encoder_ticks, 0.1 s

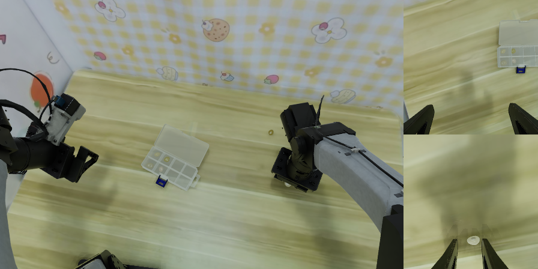R joints 16 98 56 -49 0 38, 269 -151 23, 1 0 -100, -37 -93 0, 30. L joints 37 74 64 -65 24 56, 250 329 169, 43 -19 -88, -39 -92 1, 91. Camera 61 10 723, 40 9 -91, 11 -99 -5
2234,3159,2691,1496,2047,2484,30,2464,2895,2776,1313,2321,2682,91

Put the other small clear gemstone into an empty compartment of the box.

2234,3155,2666,1508,2046,2479,31,2464,2895,2776,1313,2321,2682,92
